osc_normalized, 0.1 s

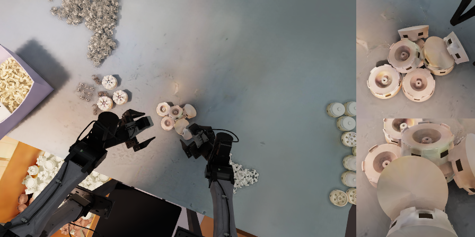R 420 -54 62, 32 67 -67, 85 -52 -11, 92. L 386 111 155, 53 -54 -66, -71 -70 1, 92. Camera 383 -11 897, 9 4 -99, 36 -93 0

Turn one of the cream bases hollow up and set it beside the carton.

[-0.013, 0.006, -0.016, -0.002, 0.012, 0.005, -1.00, 0.000, 0.000, 0.000, -0.003, -0.003, -0.004, -1.00]
